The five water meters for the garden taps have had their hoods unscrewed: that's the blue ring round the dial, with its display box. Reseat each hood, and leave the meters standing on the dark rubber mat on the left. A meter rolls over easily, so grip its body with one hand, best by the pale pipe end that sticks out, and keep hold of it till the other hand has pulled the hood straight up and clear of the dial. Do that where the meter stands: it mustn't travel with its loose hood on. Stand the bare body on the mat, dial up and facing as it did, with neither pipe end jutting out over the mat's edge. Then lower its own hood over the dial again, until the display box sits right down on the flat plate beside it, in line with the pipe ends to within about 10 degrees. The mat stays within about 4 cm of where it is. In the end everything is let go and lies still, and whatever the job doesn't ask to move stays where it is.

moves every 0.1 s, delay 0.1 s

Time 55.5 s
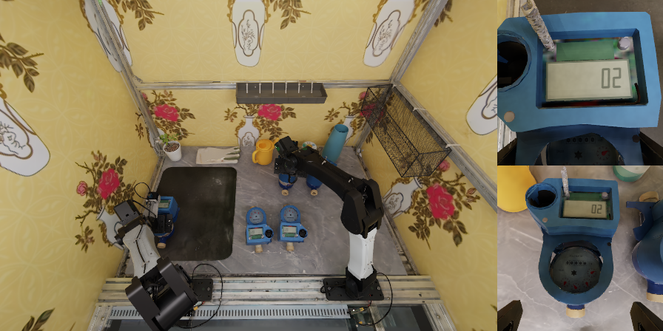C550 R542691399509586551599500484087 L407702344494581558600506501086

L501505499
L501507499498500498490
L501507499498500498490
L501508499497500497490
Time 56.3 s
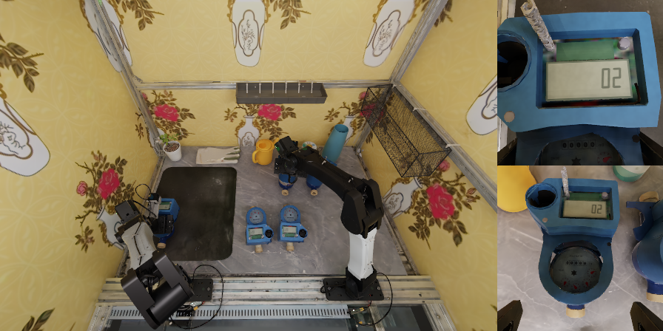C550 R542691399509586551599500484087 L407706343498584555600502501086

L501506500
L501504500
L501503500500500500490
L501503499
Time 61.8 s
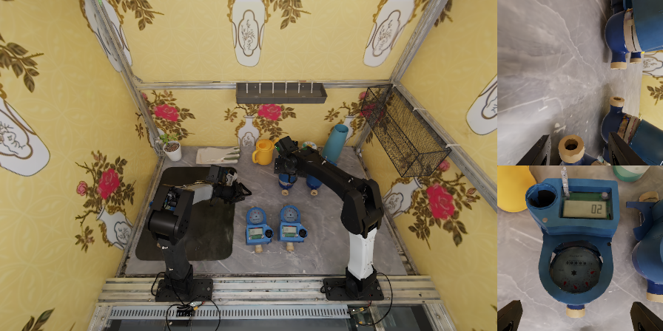C550 R542691399509586551599500484087 L498712378579558519559419500047

L565494522498503477500
L555491520500502481500
L548490519501501484500
L540490515502500488500
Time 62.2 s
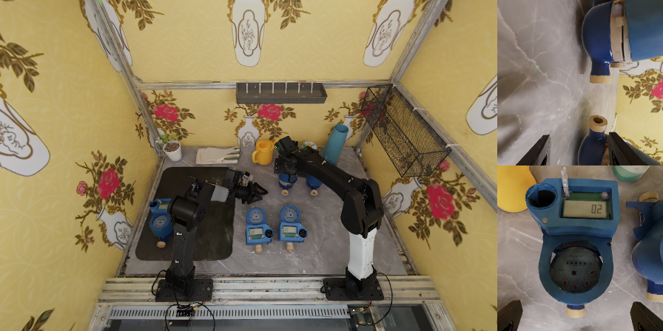C550 R542691399509586551599500484087 L515716381589544514544410503047

L537491514502500491500
L530492513503500494500
L523493512503499496500
L514495510503498498500
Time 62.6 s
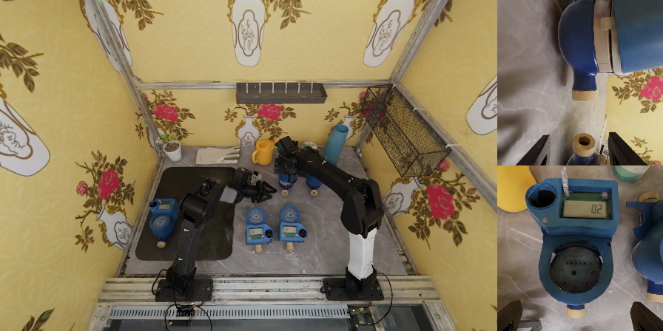C550 R542691399509586551599500484087 L527716384592536512536407503047

L508497510502498499500
L505498510502498499500
L504498509502498499500
L504499508
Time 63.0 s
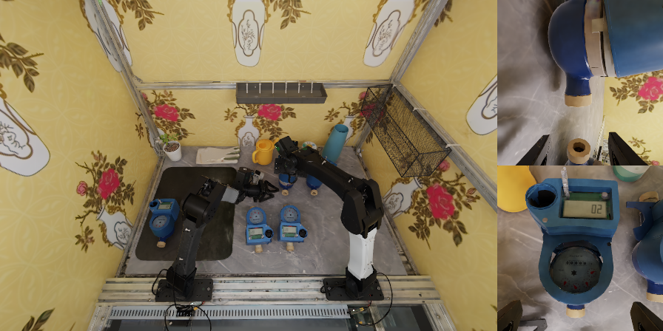C550 R542691399509586551599500484087 L529715384593535512535406502047

L503499508
L503499507
L502498504
L501498502
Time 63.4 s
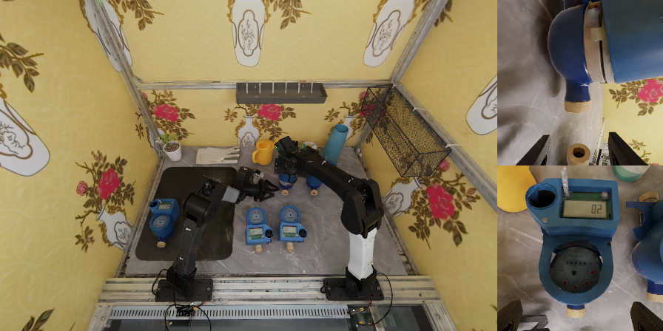C550 R542691399509586551599500484087 L529715385593534513534406502047

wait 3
R500502501
R500505502
R499513503501501501500
R499522504
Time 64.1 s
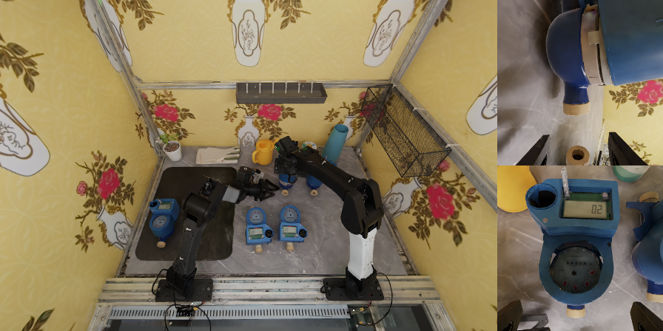C550 R542691400508586551599500484087 L530715386593534514534406502047

R499526505501502501500
R499523509502502502500
R499518514502502502500
R500517516
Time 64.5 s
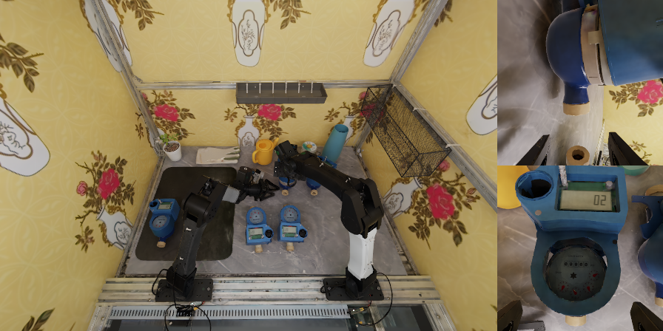C550 R542697400508585552599501483087 L530715386593534514534406502047

R502519519 L506503500
R502523521 L512505500
R501522523 L517509499
R501519524 L519513499499499501500
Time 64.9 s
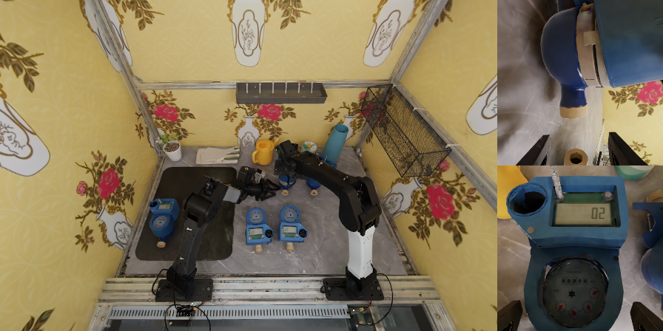C550 R543699404508584553598502481087 L532715386593534514534406501047

R503518522 L516512500
R503517520 L512509503
R502516516 L510506505
R501515513 L509505506
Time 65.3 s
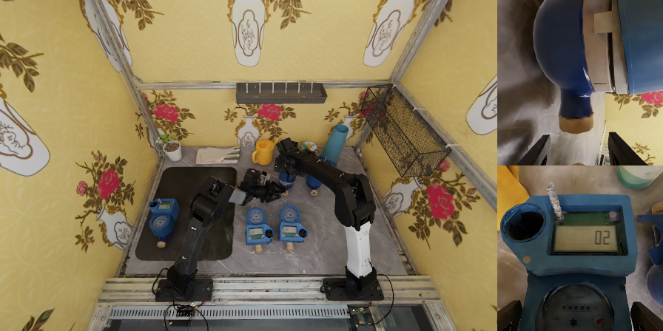C550 R544701410508584553598503481088 L538718385593535513535406501047

R500515509 L509507505
R500514506 L509508503
R499514504 L508508502
R499514504 L507507502
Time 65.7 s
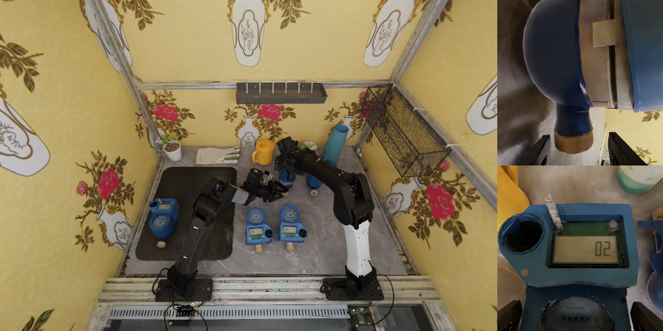C550 R544701411508584554598503481088 L541719386593534514535406501047

R499514504 L505506502
R500513503 L504505503
R499508502 L502504502
R499501501 L501504502
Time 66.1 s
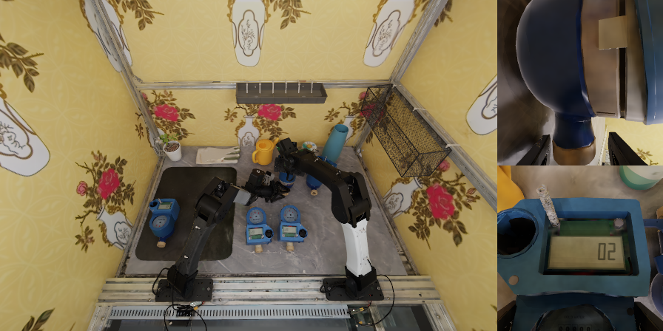C550 R544705412509585552598501481088 L543719387593534514535406501047

R499498501 L500504501
L500504501
L500504501
L500504501
L500504500
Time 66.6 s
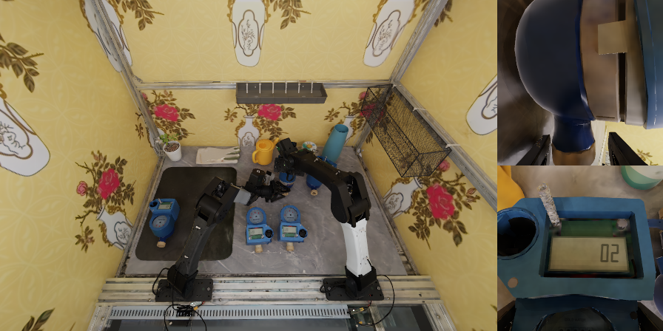C550 R544705412508585552598502482088 L543720387593535514535406501047

L500503500
hold
hold
hold
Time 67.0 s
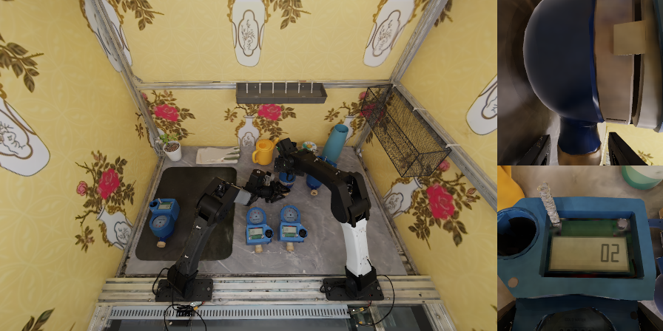C550 R544705412508585552598502482088 L543721387593535515535406502047

hold
R500499500501501500483 L500500499500500500470
R500499500501501500483 L499500500500500500470
R500499500501500500486 L499500500500500500484
R500499500501500500486 L500500499500500500486
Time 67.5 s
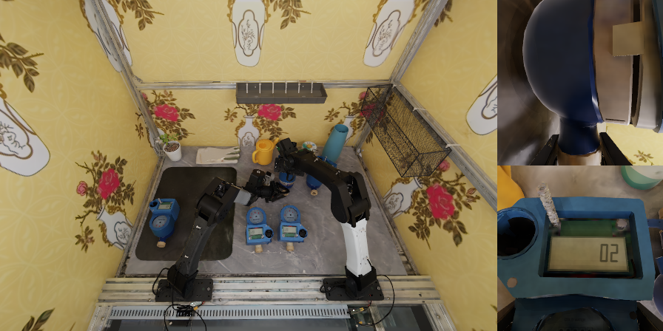C550 R544705412508585552598501482086 L543721387593535515535406502031

R500499500501500500486 L499500500500500500486
L499500499500500500486
R499501498
R499502497
R499499497
R501497498
